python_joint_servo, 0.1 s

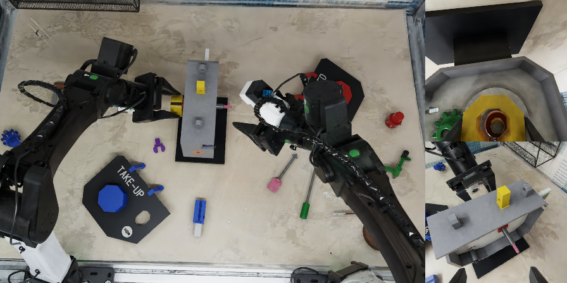R joints 22 77 63 -22 -31 -23, 329 -77 254, 44 73 -52, 86 -50 3, 57. L joints -16 109 82 -39 41 -111, 392 81 136, 12 -72 -68, 99 1 17, 46. Camera 33 -11 1002, 30 0 -95, 3 -100 1
right.servo_j([0.380, 1.342, 1.100, -0.389, -0.535, -0.397])
right.gripper.move(0.057)
left.servo_j([-0.274, 1.910, 1.439, -0.672, 0.722, -1.935])
left.gripper.move(0.046)

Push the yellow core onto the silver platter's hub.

right.gripper.move(0.058)
left.servo_j([-0.283, 1.917, 1.448, -0.657, 0.728, -1.933])
left.gripper.move(0.000)
